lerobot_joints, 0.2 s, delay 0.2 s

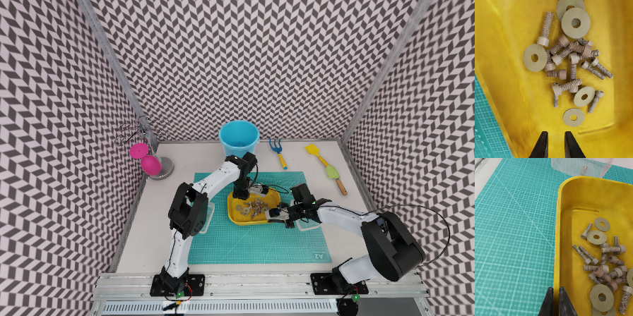R joints 25 88 39 -14 -46 -65, 225 -64 62, -2 79 -62, 98 14 15, 7. L joints -35 120 102 -67 7 64, 332 43 75, -3 -15 -99, -99 16 1, 16. Camera -87 66 882, 63 1 -78, -1 -100 -2
{"right_j1.pos": 25.1, "right_j2.pos": 87.5, "right_j3.pos": 39.3, "right_j4.pos": -13.7, "right_j5.pos": -45.9, "right_j6.pos": -65.3, "right_grip.pos": 8, "left_j1.pos": -35.2, "left_j2.pos": 120.2, "left_j3.pos": 101.6, "left_j4.pos": -67.1, "left_j5.pos": 7.1, "left_j6.pos": 63.5, "left_grip.pos": 17}

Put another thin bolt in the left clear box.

{"right_j1.pos": 25.1, "right_j2.pos": 87.5, "right_j3.pos": 39.3, "right_j4.pos": -13.7, "right_j5.pos": -45.9, "right_j6.pos": -65.3, "right_grip.pos": 3, "left_j1.pos": -35.7, "left_j2.pos": 121.7, "left_j3.pos": 98.3, "left_j4.pos": -62.4, "left_j5.pos": 6.2, "left_j6.pos": 62.6, "left_grip.pos": 17}
